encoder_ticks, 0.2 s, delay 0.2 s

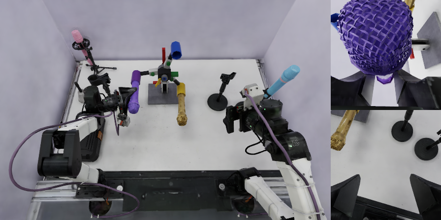R joints 11 42 62 -55 -5 -2, 206 -250 282, 79 24 -56, 29 -96 0, 90. L joints -1 86 38 32 70 98, 369 152 219, 31 -94 -10, -13 6 -99, 33. Camera -157 12 948, 51 1 -86, -1 -100 -1
2176,2526,2750,1422,1995,2021,90,2035,3026,2486,2410,2843,3166,33

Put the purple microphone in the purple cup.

2176,2526,2750,1422,1995,2021,90,2008,3091,2407,2610,2805,3156,0
